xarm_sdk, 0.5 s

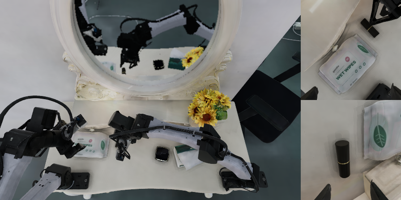R 185 164 79, 11 43 -90, 13 89 44, 50. L 142 323 196, 29 -33 -90, -77 -64 -1, 92. Camera -91 37 928, 49 -2 -87, -1 -100 1
right.set_servo_cartesian([185.5, 163.6, 78.8, 153.7, 2.6, 170.5])
right.set_gripper_position(461)
left.set_servo_cartesian([141.7, 323.4, 195.6, -179.0, -26.4, -50.7])
left.set_gripper_position(849)

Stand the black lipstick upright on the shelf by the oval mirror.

right.set_servo_cartesian([181.0, 163.8, 64.1, 155.1, 4.1, 170.9])
right.set_gripper_position(457)
left.set_servo_cartesian([142.0, 323.3, 195.8, -179.3, -26.5, -50.1])
left.set_gripper_position(850)
